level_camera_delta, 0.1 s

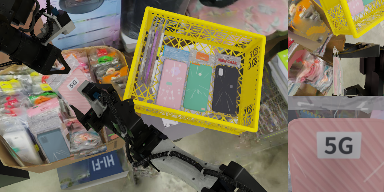R -100 775 242, -74 31 59, 62 0 78, 76. L -138 693 286, 61 79 -6, 65 -55 -52, 1. Camera 928, 8 95 30, 100 -8 0

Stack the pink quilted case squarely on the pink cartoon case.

R501500501500501500490 L500502499499500501533
